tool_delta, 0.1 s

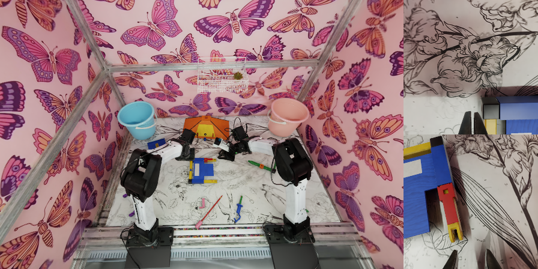R 91 833 515, -66 74 12, 25 6 97, 24. L -100 825 505, 2 93 37, 100 -1 -3, 2. Camera 872, -1 78 63, 100 2 0

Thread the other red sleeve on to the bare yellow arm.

R494527471477498519501 L501497493501501499501
